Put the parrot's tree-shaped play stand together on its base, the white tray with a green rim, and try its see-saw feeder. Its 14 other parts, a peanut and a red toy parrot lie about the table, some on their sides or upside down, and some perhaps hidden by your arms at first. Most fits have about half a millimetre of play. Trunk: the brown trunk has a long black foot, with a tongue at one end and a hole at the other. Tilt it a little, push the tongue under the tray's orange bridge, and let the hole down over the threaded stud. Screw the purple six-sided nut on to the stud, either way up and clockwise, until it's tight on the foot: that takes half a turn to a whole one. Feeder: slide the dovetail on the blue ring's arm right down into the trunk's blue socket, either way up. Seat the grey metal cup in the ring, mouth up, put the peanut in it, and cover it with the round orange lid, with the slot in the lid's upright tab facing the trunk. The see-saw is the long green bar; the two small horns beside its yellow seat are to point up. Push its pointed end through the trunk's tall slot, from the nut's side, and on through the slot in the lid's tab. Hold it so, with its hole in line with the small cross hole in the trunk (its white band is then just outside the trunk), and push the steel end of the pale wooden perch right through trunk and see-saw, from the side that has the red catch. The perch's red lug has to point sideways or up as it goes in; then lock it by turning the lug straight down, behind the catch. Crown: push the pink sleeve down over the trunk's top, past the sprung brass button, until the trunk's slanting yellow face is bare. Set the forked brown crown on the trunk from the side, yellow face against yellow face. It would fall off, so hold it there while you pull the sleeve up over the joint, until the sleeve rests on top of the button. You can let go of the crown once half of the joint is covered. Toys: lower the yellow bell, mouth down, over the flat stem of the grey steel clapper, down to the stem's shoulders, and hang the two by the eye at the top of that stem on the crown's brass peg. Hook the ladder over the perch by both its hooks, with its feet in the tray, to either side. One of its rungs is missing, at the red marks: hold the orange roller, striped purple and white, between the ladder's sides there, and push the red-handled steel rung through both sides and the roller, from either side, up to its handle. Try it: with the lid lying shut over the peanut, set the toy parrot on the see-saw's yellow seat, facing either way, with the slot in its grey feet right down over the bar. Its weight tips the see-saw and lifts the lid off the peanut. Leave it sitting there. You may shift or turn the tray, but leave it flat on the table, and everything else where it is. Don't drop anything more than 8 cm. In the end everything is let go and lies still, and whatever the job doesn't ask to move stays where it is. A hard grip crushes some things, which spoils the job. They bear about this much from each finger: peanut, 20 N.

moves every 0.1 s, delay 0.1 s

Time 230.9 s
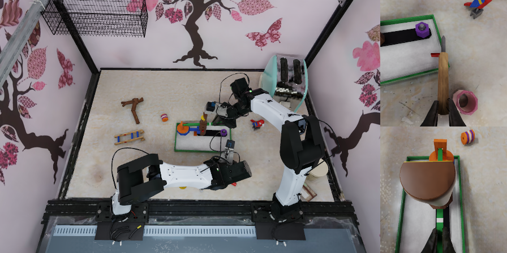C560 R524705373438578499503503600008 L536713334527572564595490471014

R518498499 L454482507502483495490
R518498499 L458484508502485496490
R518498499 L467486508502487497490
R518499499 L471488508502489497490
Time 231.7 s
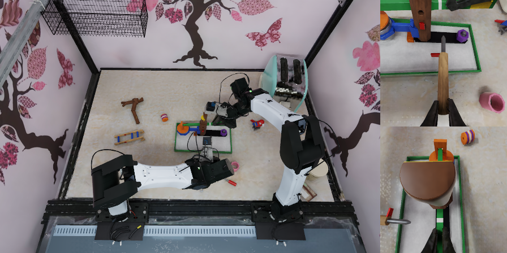C560 R524705373438578499503503600008 L518709335519571567598483490014

R518499499 L484489508502494499490
R518498499 L483490507502494499490
R518498499 L482491507502494500490
R518499499 L485491507502494500490
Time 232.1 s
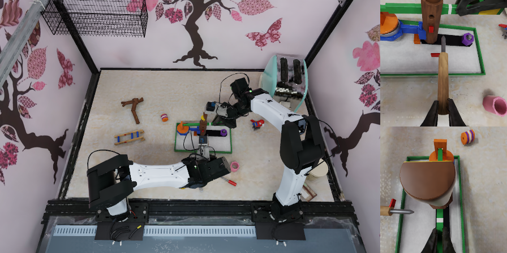C560 R524705373438578499503503600008 L515709336518571568598482493014

R518498499 L488492506502495500490
R518498499 L489492505502496501490
R518498499 L490492505502496501490
R518499499 L490492505503496501490
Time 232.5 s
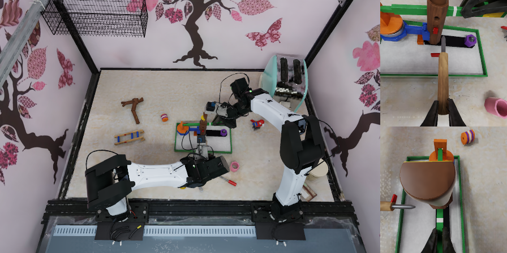C560 R524705373438578499503503600008 L514708337518571568598481494014

R518499499 L491492505503496500490
R518498499 L492492504502497500490
R518498499 L495495502
R518499499 L497499501
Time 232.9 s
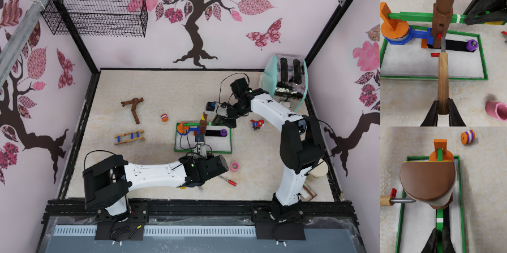C560 R524705373438578499503503600008 L512706338516570570598481496014

R518499499
R518498499
R518498499
R518499499
R513499499498502498493
R509499499497502498493
R506500500497502498493
R504500500497502498493
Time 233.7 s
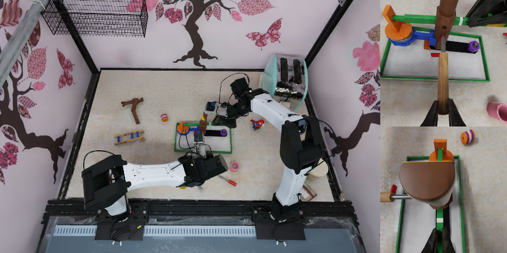C560 R524705373438578499503503600008 L512706338515570570598482497014

R501501500497501498493
R500501500
hold
R502500502
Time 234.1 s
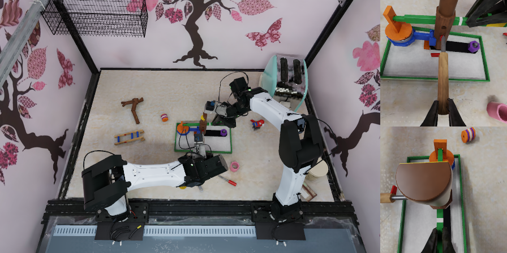C560 R524705373439579498504506600007 L512706338515570570598482497014

R500501502
R499501502
R498501502
R497501502
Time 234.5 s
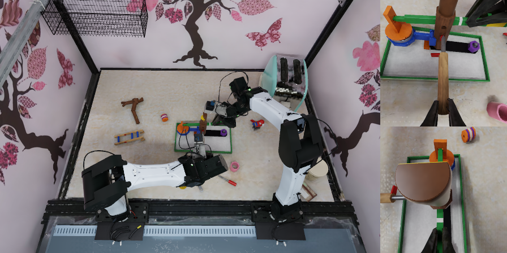C560 R524705373439579497504506600007 L512706338515570570598482497014

R497501502
R498501501
R498501501
R498502501
R498502501
R498502500
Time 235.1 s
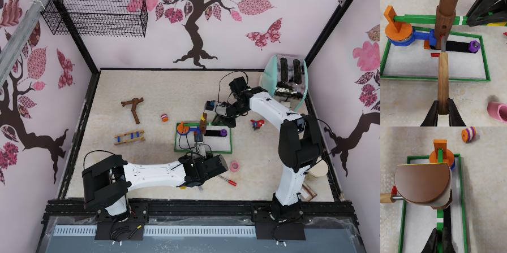C560 R524705373439579497504506600007 L512706338515570570598482497014

R498502501
R498502501
R499501500501500501493
R500501499503500501493
R500501499504500501493
R500502499506500501493
R499502500505500501493
R498502500505500501493
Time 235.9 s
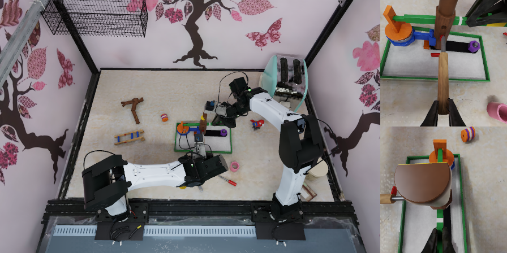C560 R523705373439579498504505600007 L512706338515570570598482497014

R499499500504500501493
R501499500503500500493
R502498500
R502498500
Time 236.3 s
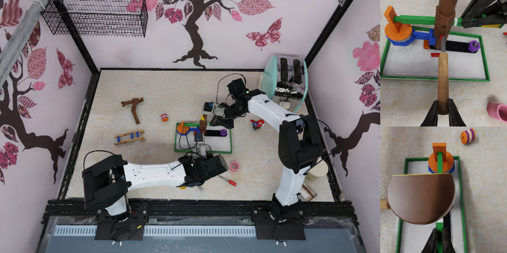C560 R522706373439579499504504600007 L512706338515570570598481497014

R502498500
R503498500
R504498500
R504498500
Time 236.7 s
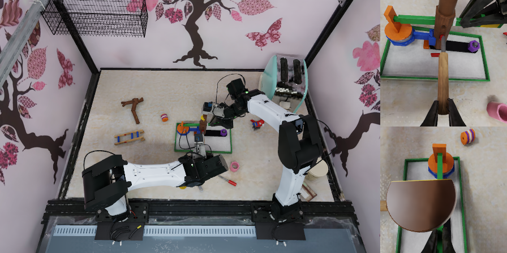C560 R521706373439579500505504600007 L512706338515570570598482497014

R504498500
R504498500
R504498500
R504497500
R503497499
R502497499
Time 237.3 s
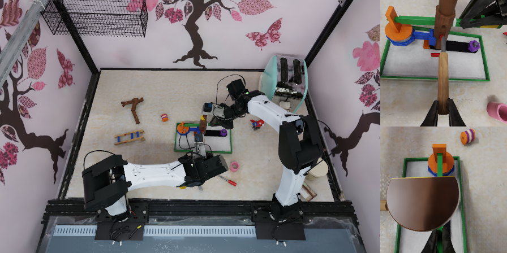C560 R521706373439579501504503600007 L512706338515570570598482497014

R501498499
R501498499
hold
hold
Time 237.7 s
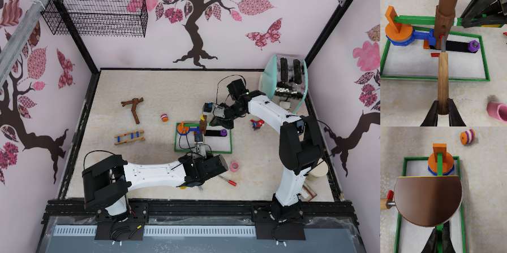C560 R522706373439579501504501600007 L512706338515570570598481497014

hold
R499499500
R499499500500500499493
R498499500
R497499500
R497498501
R498498502
R498498502
R498498502
R498498502
R498499502
R498499502
R498500501
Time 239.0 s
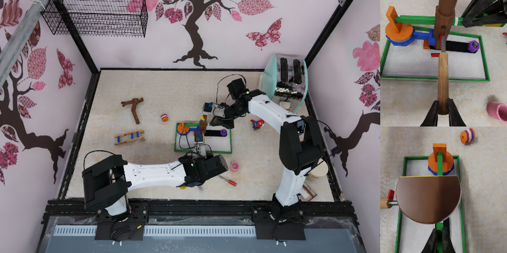C560 R522705373440580501504502600007 L512706338515570570598481497014

R498501501
R498501500
R498501500
R498501501
hold
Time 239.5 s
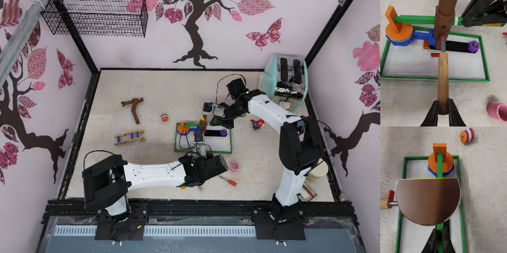C560 R522705373440580501504502600007 L512706338515570570598481497014

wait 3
R498501500
R498501500500501500493
R498502500
R499502500
R501502500
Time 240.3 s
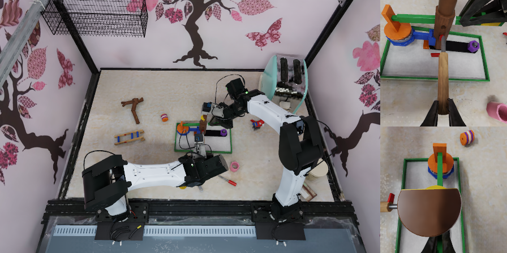C560 R521705373440580502504501600007 L512706338515570570598481497014

R501502500
R501502500
R501502500
R501502500
R501502500
R501502500
R501502500
R502502500
R501502500
R501502500
R501502500
R501502500
R501502500
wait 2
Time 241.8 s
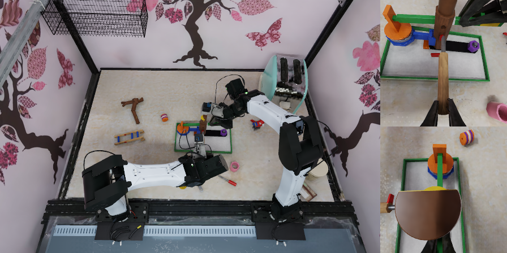C560 R521705373440580502505501600008 L512706338515570570598481497014

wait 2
L500500503
L500500506
L500500508
L500500510
L500500511
L501500510
L501500507
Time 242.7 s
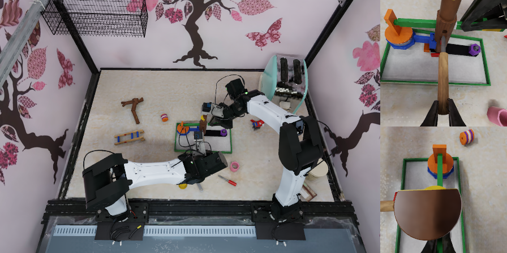C560 R521705373440580502505501600008 L512706341515570570598481498014

L501500504
L501500502
L501500502
L500500502
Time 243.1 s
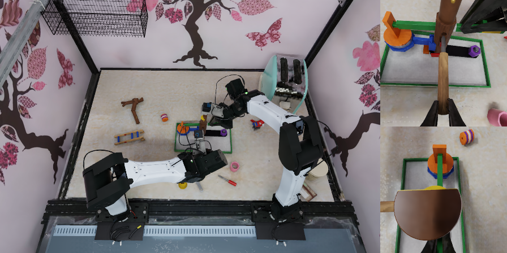C560 R521705373440580502505501600008 L512706342515570570598481498014

L500500502
hold
hold
hold
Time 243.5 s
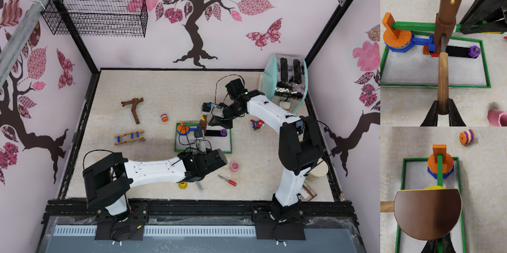C560 R521705373440580502505501600008 L512706342515570570598481497014

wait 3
L500500502
L500500503
L500500503
L501500503
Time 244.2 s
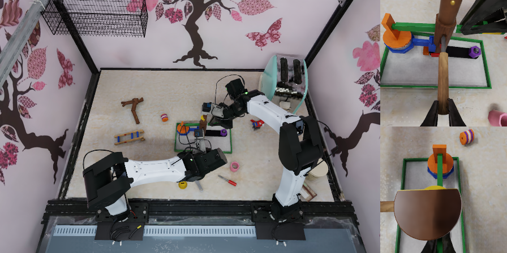C560 R521705373440580502505501600008 L512706343515570570598481497014

L501500503
L501500503
L501499502
hold
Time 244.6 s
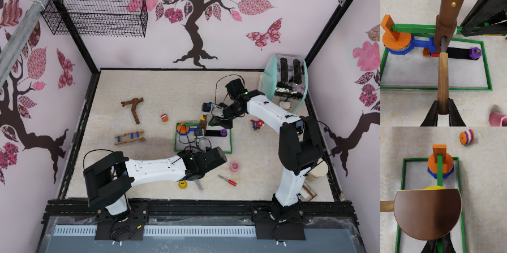C560 R521705373440580502505501600008 L512707344515570570598482497014

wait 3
L500500502
L500500503501501500490
L500500506
L500500507
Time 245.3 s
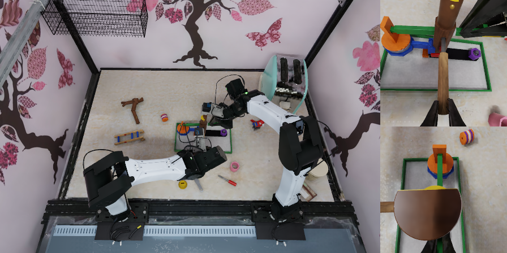C560 R521705373440580502505501600008 L512706344515570570598481497014

L500499511502500500490
L500497513502499499490
L500497513
L500496512
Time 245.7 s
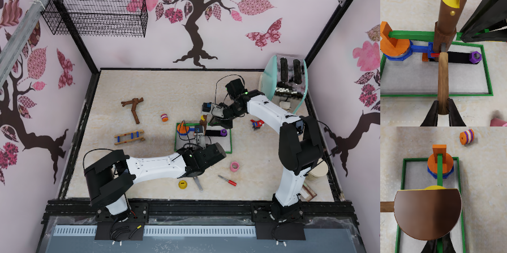C560 R521705373440580502505501600008 L512707347516570570598481497014

L500496512
L501497514
L501497514
L500497513
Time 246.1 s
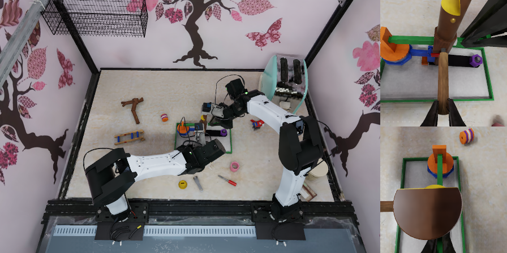C560 R521706373440580502505501600008 L512707350516570570598482497014

L501499508
L501500502500501500490
hold
hold
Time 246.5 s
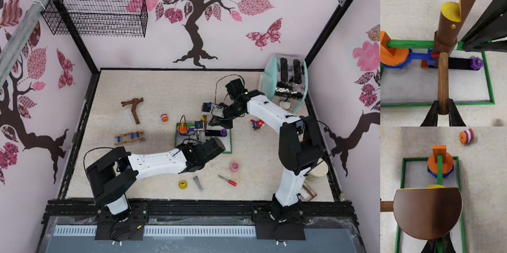C560 R521706373440580502505501600008 L512707351516570570598482496014

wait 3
R500500500500500501527 L501500500500500500522
R500500500500500501527 L501500500500500500522
R500500499500500501521 L501500500500500499518
R499500498
L499501499
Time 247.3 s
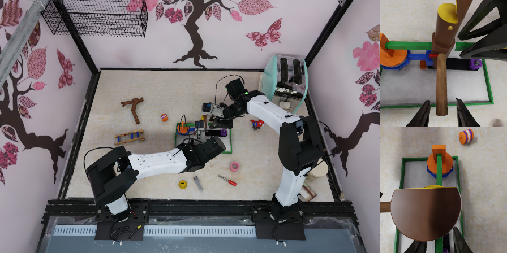C560 R521706373440580502505501600033 L513706352516570570598481496034

R499498499 L498501499
R499498499 L498502499
R505492499 L497502498500499507500
R510486499500501500500 L497501498500499513500
R516480496500503500500 L497501498500499518500
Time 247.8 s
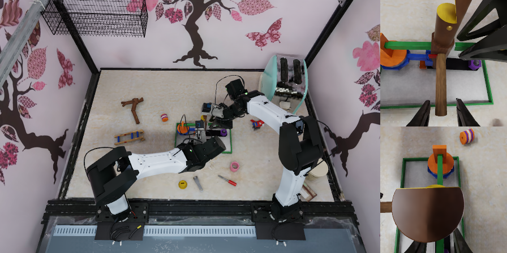C560 R521706373440580502505501600033 L513706352515570570598483496034

R522474495501504500500 L495500498501499521500
R526469491502507501500 L492502496501500523500
R529470487502509501500 L489502496501500524500
R531475482501512501500 L488502496501499525500
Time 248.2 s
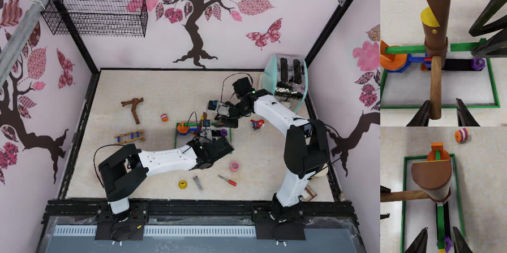C560 R527701372440580505510501599033 L515706353505571570600497496034

R532478482501515501500 L488501496501499525500
R534480481501518501500 L488500496501499525500
R535480483502520502500 L488500496501500525500
R537480484503522502500 L488499496501500525500
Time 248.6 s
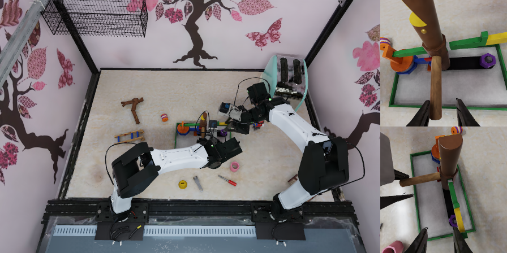C560 R537696364440579513524502597033 L515707353491570570599516496034

R538481485503523502500 L488498496501500526500
R527486492503517501500 L488498496501500521500
R526487493503516500500 L488498495501500519500
R525490493502515500500 L488497495502500518500
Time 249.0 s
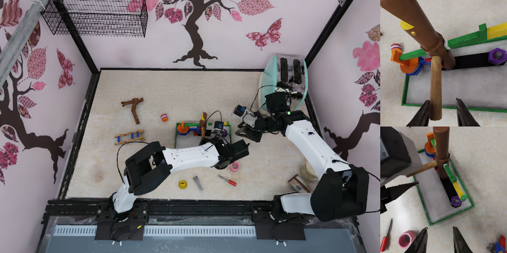C560 R547691357441576526542502591033 L515707353479568571594533496034

R528491490502516500500 L490496496502500517500
R520491494502512500500 L490497497502500514500
R517492494501510499500 L490497497502500513500
R516496494500509499500 L491496497502499512500
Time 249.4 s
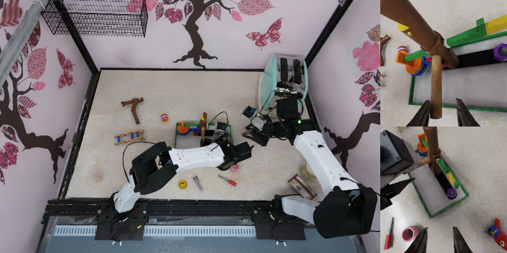C560 R553688355443574534552501585033 L514707352473565571590543495034

R517497492500510499500 L492496497502499512500
R515496493501509499500 L492497497502500511500
R513495494501508499500 L491497496502500511500
R513496495501507499500 L491496496502500510500
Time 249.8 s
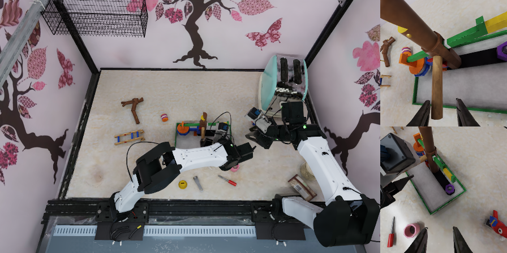C560 R556687352444574538558502581033 L514707353469563571588548496034

R513497495500507499500 L493496497502500510500
R513497495500507499500 L493496497502500510500
R510497496500506499500 L493497497502500509500
R508498497500505498500 L493497497502500508500
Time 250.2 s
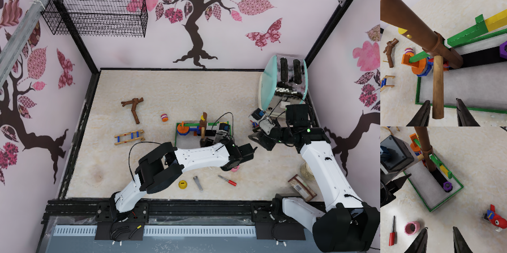C560 R559687351446573541562502578033 L514707353466562571586551496034

R505499499500503498500 L493497497502500507500
R505499499500503498500 L494496497502500506500
R505499500501503498500 L495497497501500505500
R505499500501503498500 L496498498501500503500
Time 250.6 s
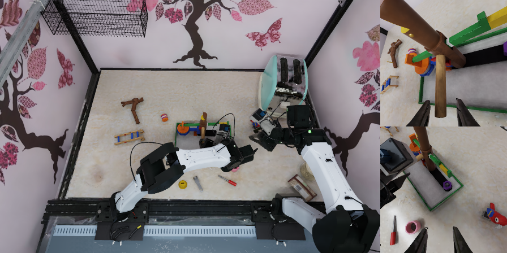C560 R559686350446573541563503578033 L513707352464559572583555496034

R505499500501502498500 L497499499
R503499500
R502500500
hold
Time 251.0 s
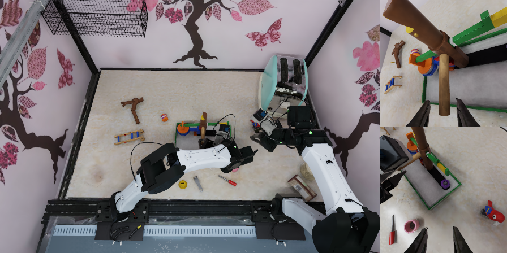C560 R560686350448574543564501576033 L512706352463558572582557497034

hold
hold
hold
L499501500499500500467
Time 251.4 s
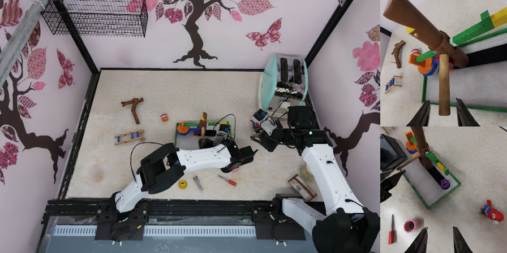C560 R560686350448574543565501576033 L512706352463558572582557497034

L500501500499500500467
L500501500499500500479
L500501500499500500488
L500500500499500500488
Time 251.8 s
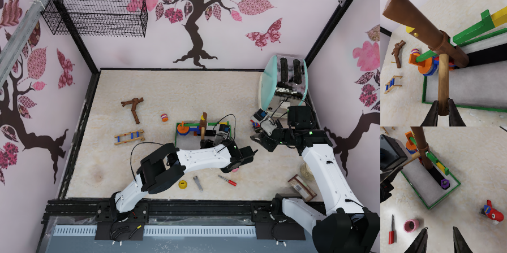C560 R560686350448574543565501576033 L512706352463558572582557497014

L500501500499500500488
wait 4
L501499503501500493490
L501497506502499485490
L501496505502499478490
L502495505500499474490
L502495505501498473490
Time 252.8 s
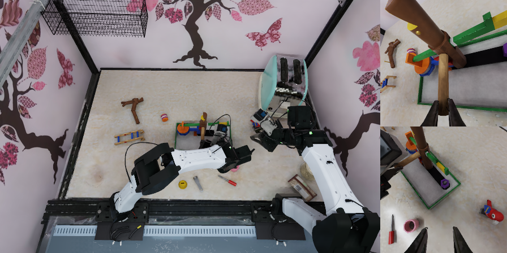C560 R560686350448574543565501576033 L512706352470561573588548496013

L502495505501498473490
L502495506501498473490
L502495506500499473490
L501495506500499475490
